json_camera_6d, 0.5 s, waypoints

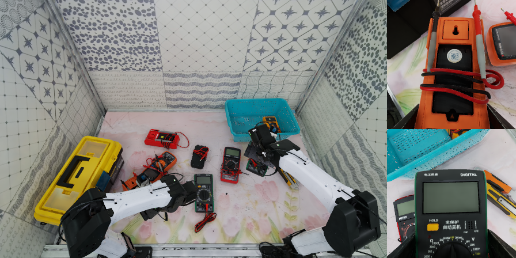R 287 109 858, 21 13 97, 89 38 -25, 83. L -177 283 791, -56 25 79, 67 -42 61, 76. Camera 889, 1 -63 -78
{"right": {"position": [0.287, 0.109, 0.858], "rotation": [0.403, -0.915, 0.038, 0.891, 0.382, -0.247], "gripper": 0.083}, "left": {"position": [-0.177, 0.283, 0.791], "rotation": [-0.486, -0.871, -0.068, 0.670, -0.421, 0.611], "gripper": 0.076}}

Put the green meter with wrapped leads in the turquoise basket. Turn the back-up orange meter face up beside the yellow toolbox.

{"right": {"position": [0.284, 0.023, 0.870], "rotation": [0.247, -0.964, 0.100, 0.959, 0.229, -0.168], "gripper": 0.041}, "left": {"position": [-0.192, 0.244, 0.754], "rotation": [-0.102, -0.994, 0.031, 0.807, -0.064, 0.587], "gripper": 0.035}}
